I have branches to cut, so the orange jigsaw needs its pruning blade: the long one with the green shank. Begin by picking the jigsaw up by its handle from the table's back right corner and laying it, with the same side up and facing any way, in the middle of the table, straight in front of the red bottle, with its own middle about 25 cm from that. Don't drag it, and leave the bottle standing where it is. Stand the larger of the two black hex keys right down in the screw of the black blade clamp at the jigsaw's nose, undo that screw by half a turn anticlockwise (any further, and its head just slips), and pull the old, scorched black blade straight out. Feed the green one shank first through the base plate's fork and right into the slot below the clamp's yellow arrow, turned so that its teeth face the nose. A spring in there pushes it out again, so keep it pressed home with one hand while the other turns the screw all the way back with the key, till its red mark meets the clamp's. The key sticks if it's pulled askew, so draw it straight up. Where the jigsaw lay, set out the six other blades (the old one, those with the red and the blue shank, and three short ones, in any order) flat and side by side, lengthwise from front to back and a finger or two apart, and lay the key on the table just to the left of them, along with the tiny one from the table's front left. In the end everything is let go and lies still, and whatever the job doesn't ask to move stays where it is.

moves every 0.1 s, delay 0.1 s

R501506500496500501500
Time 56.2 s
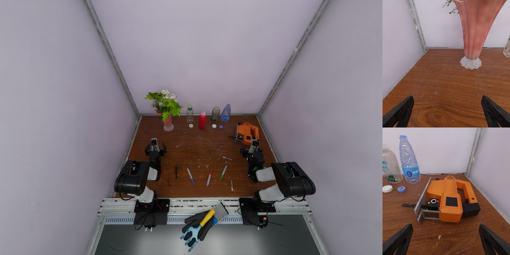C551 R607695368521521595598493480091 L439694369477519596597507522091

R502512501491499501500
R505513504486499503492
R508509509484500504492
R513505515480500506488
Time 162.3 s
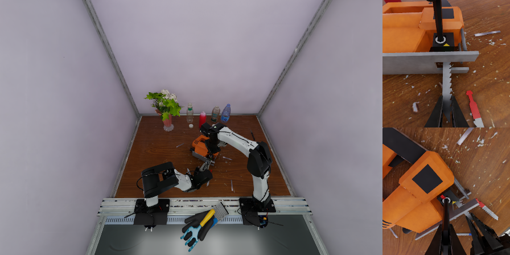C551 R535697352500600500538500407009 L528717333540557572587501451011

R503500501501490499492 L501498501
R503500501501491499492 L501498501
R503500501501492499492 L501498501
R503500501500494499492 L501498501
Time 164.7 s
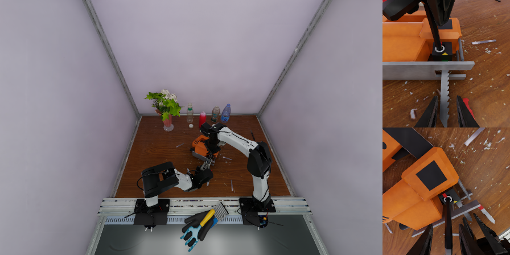C551 R535697352499600500547501412036 L530714335541554573588498452025

R503500499 L492508494498501504500
R505495497 L492505493498500503500
R506490496498500497500 L492502491499499502500
R506482496498499497500 L487499483499498502500
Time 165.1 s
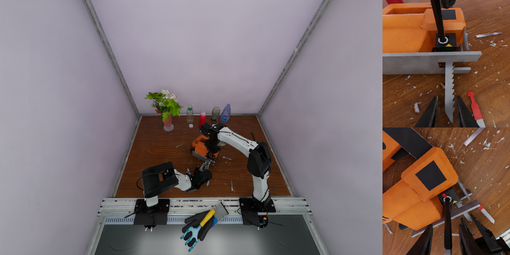C551 R535697351500600500547500412036 L528717333539557572588501452025

R504475497 L483498478499498502500
R503473500501496499500 L473495472497496503500
R504476500501495498500 L466493470496493505500
R505481501503490496500 L456491473492488507494
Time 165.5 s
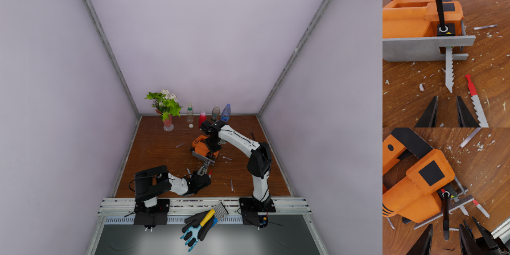C551 R535691351500600500547500412036 L523715326538559572588501452025

R504484502506486493500 L447492476489484510494
R504488501510479489500 L433497481483478512500
R501489500514474485500 L426500483478473513500
R499488500519469483500 L420502483473469512500
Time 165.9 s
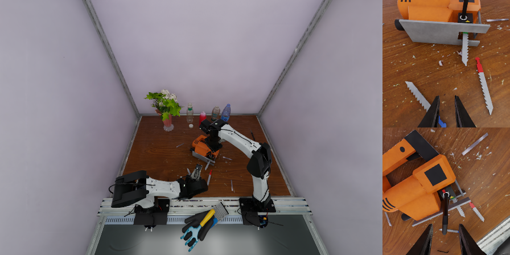C551 R536688351506600504557500418036 L510709318527567569594499465020

R499487501523466482500 L415504480469467511500
R500487504527464485500 L411510480467467509500
R498487509530463488500 L413513478467469506500
R498488513533463491500 L424516479472475504500
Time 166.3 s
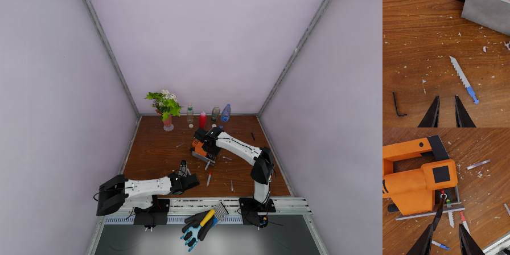C551 R536688347517595525581501442036 L488707316504583555600497497020

R495487517534462494500 L433520479476481503500
R494486517535462496500 L451520481482488503500
R492484518536462497500 L466517485488493503500
R489482517537463499500 L483511488492499502500
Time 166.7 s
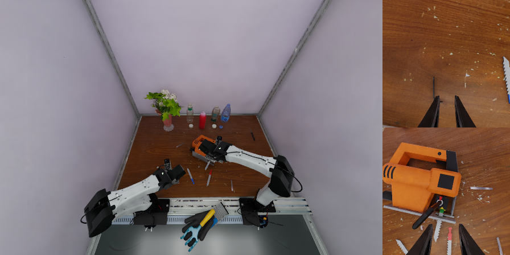C551 R541691345510585552597503476036 L469710314494592539597497523020

R487481517537464500500 L491508491494501502500
R484479516536467503500 L495505492494502502500
R482477516536470506500 L496505493495502502500
R481476516535474509500 L496504493495501502500
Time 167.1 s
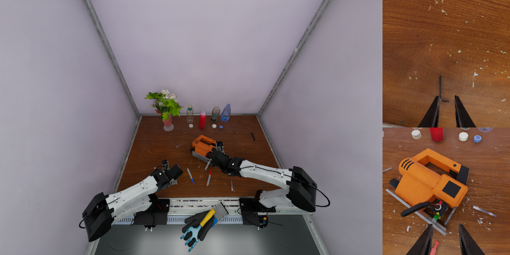C551 R544694345490569572599501512036 L467712313493593537597498523020

R480475515534477512500 L496504493495501502500
R479474514532480515500 L496504494496500502500
R479471513531481517500 L497503496497500502500
R480470512529483517500 L498502498
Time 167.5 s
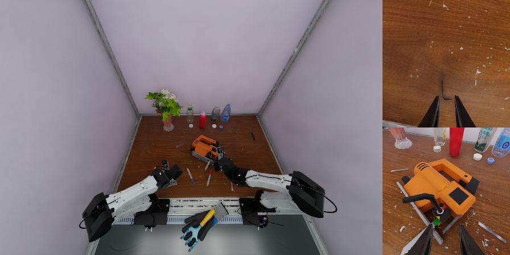C551 R544698346471551581594499534036 L466712311493594534597499523020

R482473510528484516500
R485476508524486514500
R488477507522487512500
R489476507518490511500
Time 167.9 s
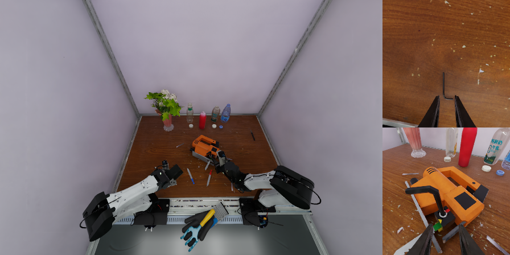C551 R543703347458537583589499546036 L465713311492594533597500523020

R491480506514493509500
R492478504511495508500
R493478504509496507500
R494479504508497506500
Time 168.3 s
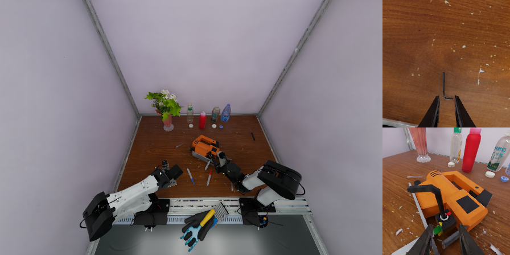C551 R542703347452530583586499550036 L465713311492594533597501523020

R495482503507498505500
R496483503506499504500
R496485503506499504500
R497486502505499504500
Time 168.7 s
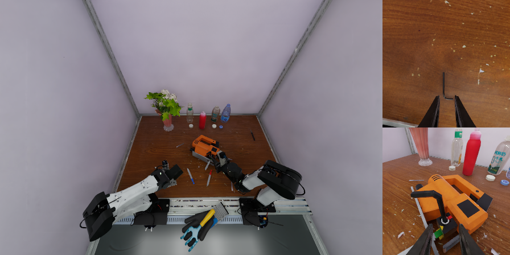C551 R542701348451527583586499551036 L465713311492594533597501523020

R497488502504499503500
R498493501503499502500
R499497501
hold
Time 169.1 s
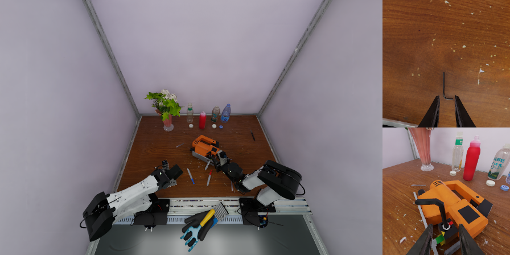C551 R541698348449522583585500552036 L465713311492594533597501523020

hold
R501503500
R501503500
R501503500
R500503499
R500503499
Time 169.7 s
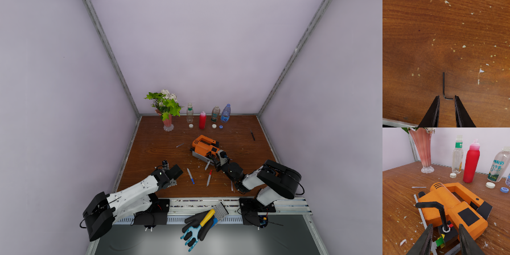C551 R541698349449521583585500552036 L465713311492594533597501523020

R500502499
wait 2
R499502501 L501504502501501499500
R498502503 L502508504502501498500
R495501508 L500516503
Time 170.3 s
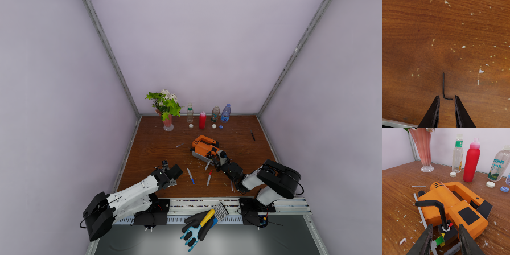C551 R541698348449522583585499552036 L465713311492594533597500523020

R492498512 L499521503
R489495517 L499521502
R488494518 L501518502501502499500
R490495515 L503512502
